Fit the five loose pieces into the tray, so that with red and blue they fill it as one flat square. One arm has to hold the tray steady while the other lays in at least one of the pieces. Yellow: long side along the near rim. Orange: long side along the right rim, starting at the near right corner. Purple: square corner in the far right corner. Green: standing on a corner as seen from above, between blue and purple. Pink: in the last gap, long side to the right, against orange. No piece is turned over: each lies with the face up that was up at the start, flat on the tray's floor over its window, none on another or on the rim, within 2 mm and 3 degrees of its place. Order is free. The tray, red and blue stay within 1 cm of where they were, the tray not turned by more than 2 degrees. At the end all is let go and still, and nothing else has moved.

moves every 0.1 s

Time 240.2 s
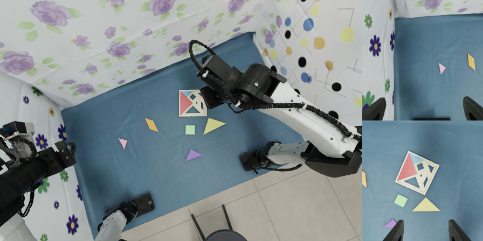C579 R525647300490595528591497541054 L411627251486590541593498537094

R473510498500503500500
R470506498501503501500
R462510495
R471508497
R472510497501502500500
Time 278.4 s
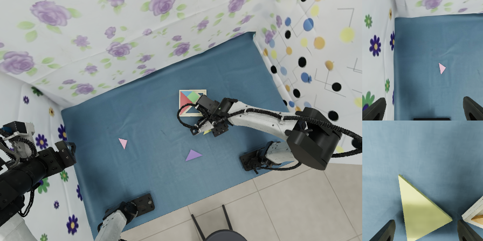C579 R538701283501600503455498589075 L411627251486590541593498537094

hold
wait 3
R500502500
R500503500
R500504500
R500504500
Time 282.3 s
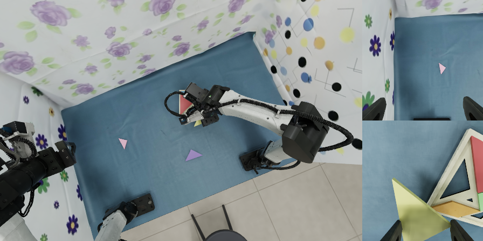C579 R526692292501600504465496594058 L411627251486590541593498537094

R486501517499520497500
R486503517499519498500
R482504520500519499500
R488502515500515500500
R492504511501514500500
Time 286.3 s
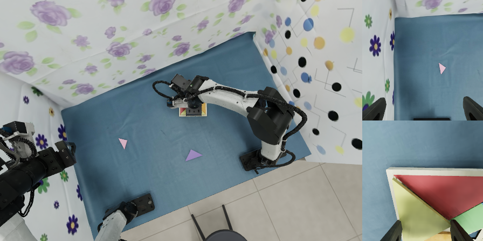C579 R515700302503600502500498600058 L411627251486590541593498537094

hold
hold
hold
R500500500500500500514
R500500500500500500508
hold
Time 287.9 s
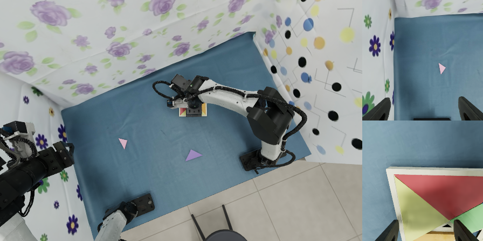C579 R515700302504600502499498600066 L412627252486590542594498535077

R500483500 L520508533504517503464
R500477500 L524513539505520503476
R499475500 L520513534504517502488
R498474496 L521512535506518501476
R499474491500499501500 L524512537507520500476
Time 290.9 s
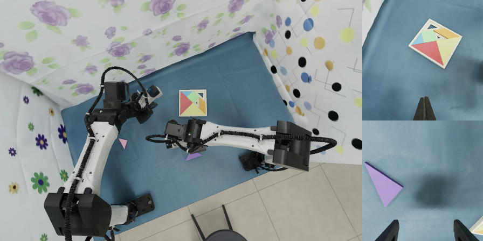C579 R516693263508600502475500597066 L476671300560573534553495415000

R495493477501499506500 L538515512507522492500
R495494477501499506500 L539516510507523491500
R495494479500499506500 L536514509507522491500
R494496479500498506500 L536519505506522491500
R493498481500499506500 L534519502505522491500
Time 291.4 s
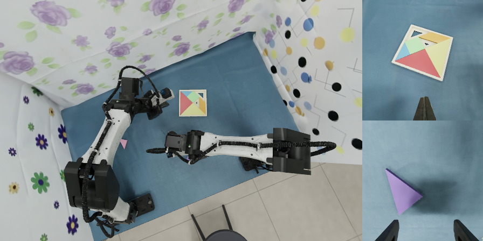C579 R516696255508600503471499596066 L487681303571568521532496405000

R494499481500499506500 L533518501505521491500
R494497486500500505500 L525511499504516492500
R494498489500500505500 L521509495502514493500
R494498491500500505500 L518507494501512493500
R496500491500499504500 L518509494500512493500
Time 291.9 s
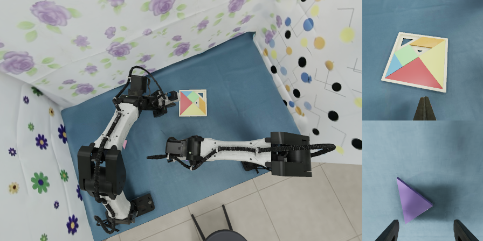C579 R516698252506600504469498595066 L494686304576564513517500401000

R497500491500499503500 L517511491498511493500
R496500492500500503500 L516510491498510494500
R497500492 L514508491497509494500
R497501492 L514507491497509494500
R498502492500500502500 L513507491497508494500
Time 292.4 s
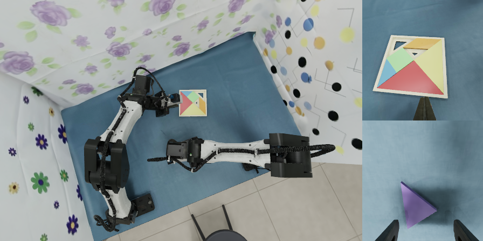C579 R515699251504600504468498595066 L497690304578562508508502400000

R498502492 L513509489496508495500
R499501493 L512506489495507495500
R498500494 L510504491495506495500
R498499495 L509501491495504495500
R499499495 L508501491495503496500
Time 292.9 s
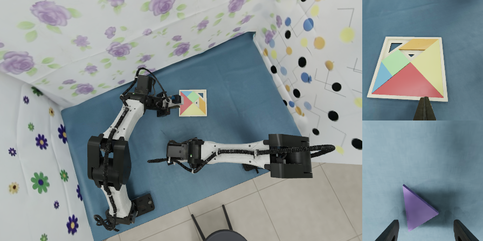C579 R515700250503600504467497594066 L498692303579561505505502400000

R499499495 L507502491495503496500
R499499496 L507501491495503496500
R500499498 L506502492496503496500
L504502495497502497500
L503500497
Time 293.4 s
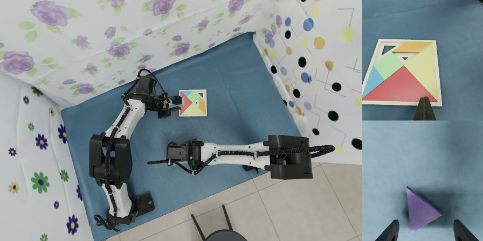C579 R515700249503600504468497595066 L500692301581559501502498400000

hold
hold
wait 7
R499501499 L499503501
R498503499499499500500 L499506501
R498505499 L499509501
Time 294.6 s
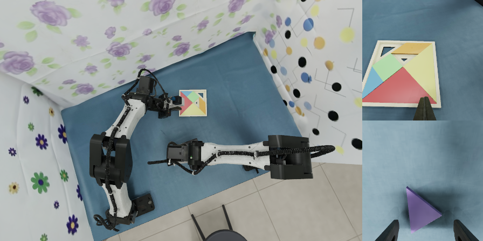C579 R515700249503600504468497595066 L500692301582558500502498400000

R498505499 L499509501
R499507499 L499512501
R500509499 L499513501
R501510499 L499513501
R501510499 L499512501
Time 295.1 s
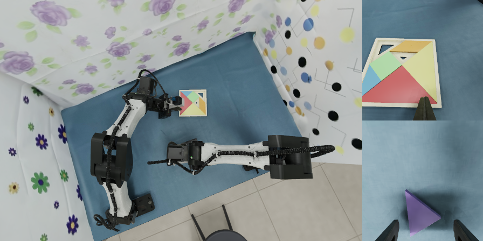C579 R514701249501600504468497595066 L500694301582558500502497400000

R501509499 L499510500
R502508499 L499509500
R502508499 L499508499
R502508499 L499508499
R502506499 L498508499
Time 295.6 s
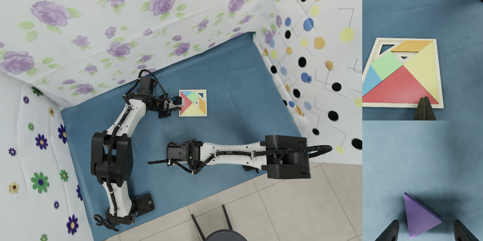C579 R515702249502600504468497595066 L500694301582558500502498400000

R501503500 L498508498
L498507497
L498505497
L499503499
hold
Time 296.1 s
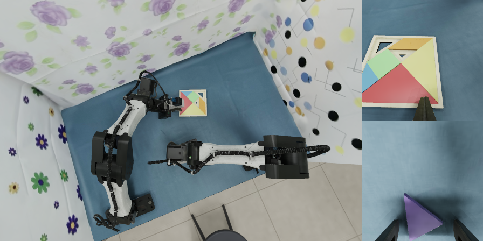C579 R515703249503600504467497594066 L500696301582558500501498400000

hold
hold
R500500500500500500469
R500500500500500501469
R500500500500500501485
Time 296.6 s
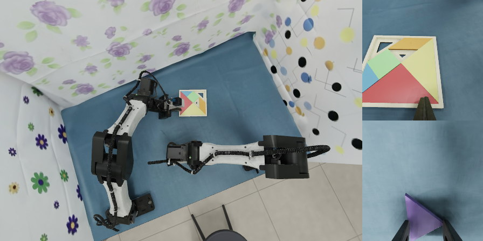C579 R515703249503600504467497594040 L500696301582558500501498400000

hold
hold
hold
R500500500500500500506
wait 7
R500495500 L499500500500500501506
R500490500
R500482500
R500474500
R511471509500505500500
R520469519500510501500
R521472521500511502500
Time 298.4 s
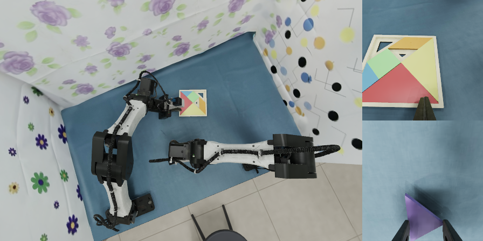C579 R517698251502600504470497595040 L500696301581558500502498400000

R529479527500514500500
R532484528500515498500
R535484531500516498500
R525485522500512499500
R523485523500512500500
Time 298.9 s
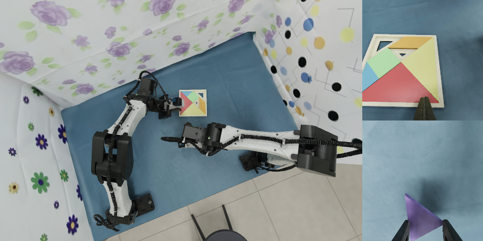C579 R528695262503600503487497599040 L500696301581559500502498400000

R524485526500512500500
R530485533500515499500
R523486524500511499500
R521487524500510499500
R522488527500510499500
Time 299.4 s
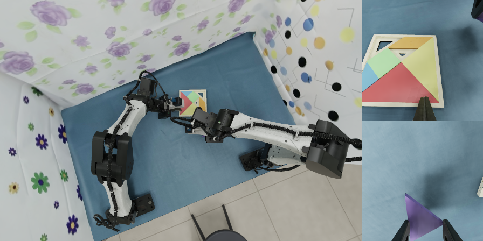C579 R535692273503600503504497600040 L500696301581559500501498400000

R526487535500513499500
R521487526500510499500
R517487525500509499500
R515486530500510500500
R516485539500512500500
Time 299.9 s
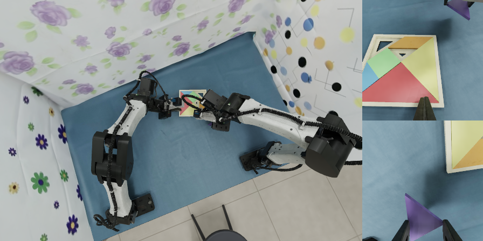C579 R543691285504600502521497598040 L500696301581559500501498400000

R510486532501509500500
R505489532500509500500 L500502501
R505493534499510499500 L500504501
R506493544499513499500 L500507501
R504492534500510500500 L500507501
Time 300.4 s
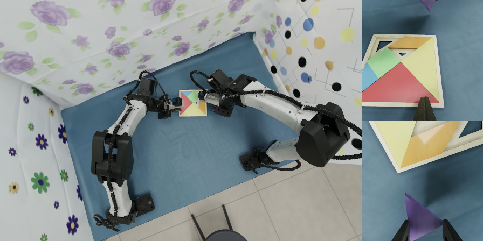C579 R546691300504600502537497593040 L500697301581559500501498400000

R499494532500510500500 L500508501
R494497534499511499500 L500507501
R490499543499514499500 L499507501
R495498533499512499500 L500506501
R488500526500514500500 L500507501
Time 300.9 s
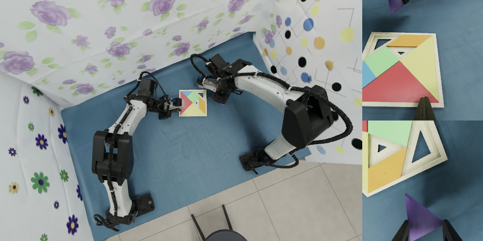C579 R544692313504600501547497588040 L500698301581559499501497400000

R480503522499515499500 L500508501
R472506526499517499500 L499509501
R479504520499514499500 L499508501
R479503509499513499500 L500507500
R479501502499511499500 L500507500
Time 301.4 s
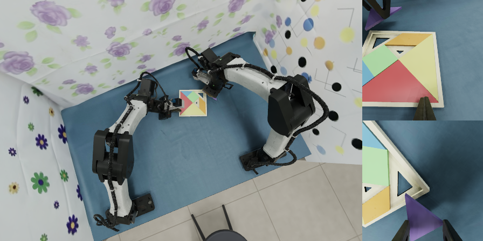C579 R536696320504600500560497580040 L500699300581559499501497400000

R477502501500510500500 L500507500
R480502500499510499500 L500507500
R483501501500509500500 L500507499
R484499503500508500500 L500506498
R486499503500507500500 L499506497
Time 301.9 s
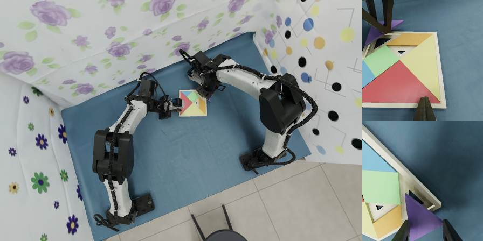C579 R531699320505600500566497575040 L500699301581558500501499400000

R485499504500506500500 L499506497
R485499503500506500500 L499506497
R485499502500506500500 L498506498
R488498502500505500500 L498506498
R491497502500504500500 L498506498
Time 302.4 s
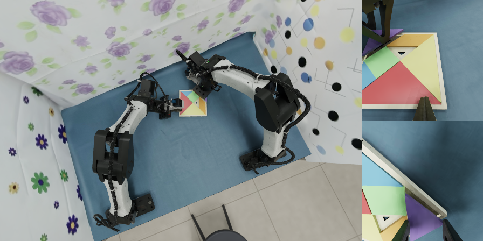C579 R527700320505600499569497572040 L500699301582557500501500400000

R494496502 L499506498
R494496502 L499505498
R494496502 L498505498
R494496502 L498505498
R495497501 L499505498
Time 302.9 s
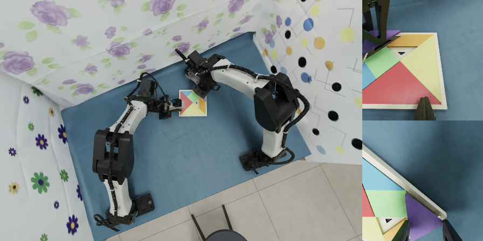C579 R526699321504600500570497571040 L500699301582557500501500400000

R498498499 L499505498
R501500498 L499505498
R502500498 L499505498
L499505498
L499504498
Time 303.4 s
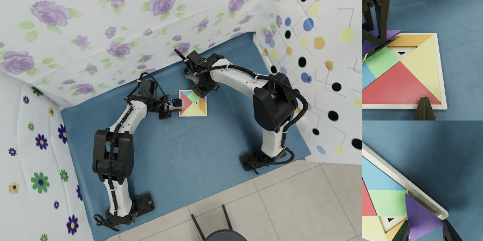C579 R526699320505600499571497570040 L500699301582557500501500400000

L499505498
L499505498
L499505498
L499505498
L498505498
R499502498 L499505498
R499504496 L499505498
R499505496 L499505498
R499505497 L499505498
R500505498 L499505498
R501505498 L499505498
R501505498 L499505498
R501505498 L499505498
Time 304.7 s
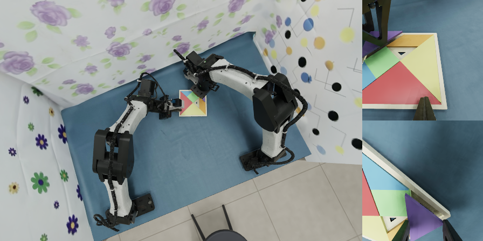C579 R525699320505600499571497571040 L500699301582557500501500400000

R501505498 L499505498
R500503499 L499505498
L499505498
L498505498
L499505498
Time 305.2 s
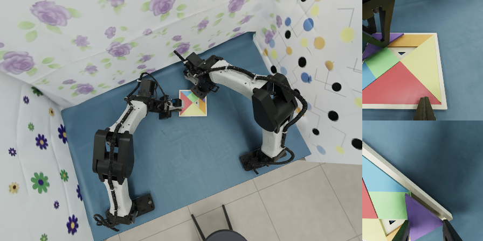C579 R525700320505600499571497570040 L500699301582557500501500400000

L499505498
L499504498
L499504498
L499505498
L499505498
R501499500500499500514 L498505498
R501499500500499500509 L499504498
L499504498
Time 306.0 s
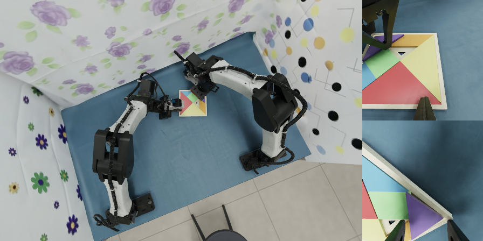C579 R525700320505600499571497570050 L500699301582557500501500400000

L499505498
L499504498
L499504498
L499505498
L499505498
L498505498
R500500500 L499504498
R500502500 L499505498
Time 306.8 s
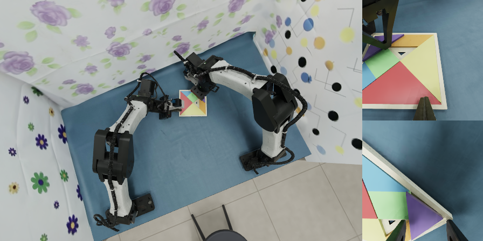C579 R526701319505600499570497571049 L500699301582557500501500400000

L499505498
L499504498
R498500501 L499504498
R498500502 L499505498
R498500502 L499504498
L499504498
L499504498
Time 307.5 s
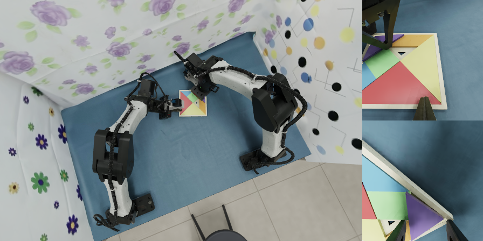C579 R526701319505600499570497571049 L500699301582557500501500400000

L499504498
L499505498
L498505498
L499504498
L499504498
L499505498
L499504498
L499505498
R499500500500501500486 L499504498
R499500500500501500486 L499504498
R500500500500501500492 L499504498
L499504498
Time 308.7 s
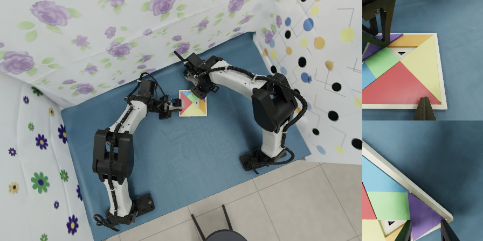C579 R526701319505600499570497571035 L500699301582557500501500400000

L499504498
L499504498
L499504498
L499504498
L498505498
L498504498
L499504498
R499500500500500500495 L499504498
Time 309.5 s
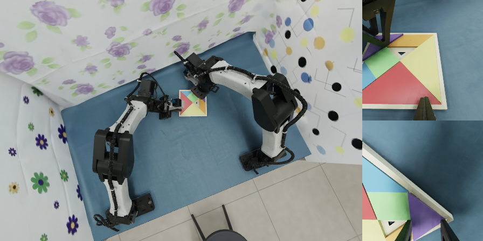C579 R526701319505600499571497570034 L500699301582557500500500400000

R499500500500500500495 L499504498
L499504498
L499504498
L499504498
L499504498
L499504498
L499504498
L499504498
L499504498
L499504498
L499504498
L499504498
L499504498
L499504498
L499504498
L499504498
L499505498
L499504498
L499501501498500501490
L500497503498500500500
L501494504
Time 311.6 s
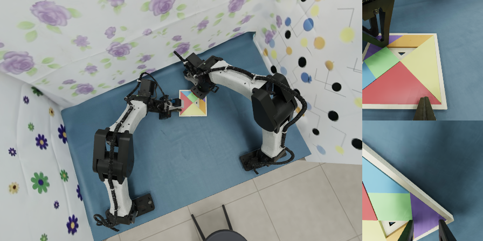C579 R525701319505600499571497570030 L500699301583556500500499400000

L501490504
L500485505
L500481505
L500473505
L500466505
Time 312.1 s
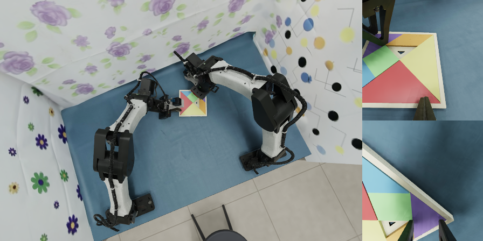C579 R525701319505600499571497570030 L500699301582557498501496400000

R501495500 L493464501502493503514
R501490500 L487463498503487505513
R501482500 L481461495504481508524
R502476498 L476459501506477510514
R505477496 L476453510509475508521
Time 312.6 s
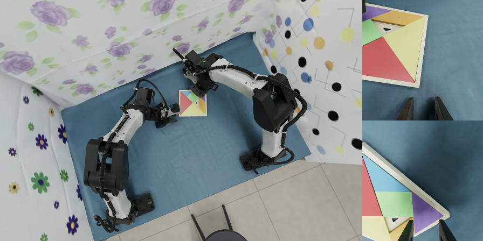C579 R524698321504600500571497570030 L494700291573568503516488402029

R507478494 L476451513510473508514
R510479492499501499500 L477451514510473507521
R510475493 L477451514510473507514
R510472493501502501500 L477452514509473506507
R511468493502503502500 L476453512509473506500
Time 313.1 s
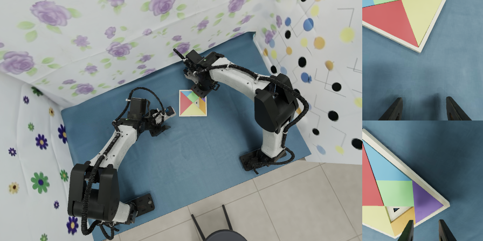C579 R526695319507600498571497570030 L483698286556581519546490412053

R513468492502503502500 L475454511508473505500
R516471489502503501500 L475455510508473505500
R520476486500504500500 L474457510507472505500
R523480484500504499500 L474458508506472505500
R524482484499504499500 L474460505505472504500
